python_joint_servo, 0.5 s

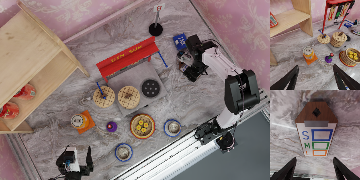R joints -9 107 68 -61 4 -25, 277 -364 38, -18 -4 -98, 26 -97 -1, 83. L joints 15 42 44 -42 39 28, 239 258 241, 73 -46 -50, -53 -84 0, 79. Camera 186 39 1144, 15 -9 -98, -51 -86 0
right.servo_j([-0.162, 1.864, 1.180, -1.063, 0.075, -0.430])
right.gripper.move(0.083)
left.servo_j([0.257, 0.728, 0.760, -0.733, 0.688, 0.489])
left.gripper.move(0.079)

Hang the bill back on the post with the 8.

right.servo_j([-0.171, 1.895, 1.110, -0.933, 0.077, -0.442])
right.gripper.move(0.084)
left.gripper.move(0.080)
